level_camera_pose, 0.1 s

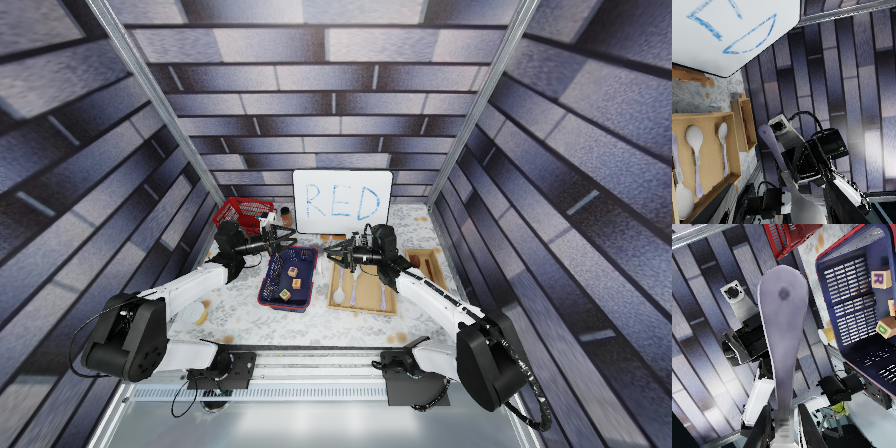R -26 548 329, -96 19 20, 11 93 -36, 20. L -145 539 387, 95 6 30, 10 -99 -14, 64. Camera 799, 0 77 63, 100 0 0
R494637332404519520511593464020 L464635347595506530510401486064

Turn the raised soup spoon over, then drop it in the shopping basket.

R488633331400504507503599490000 L471633344600502509502400496062
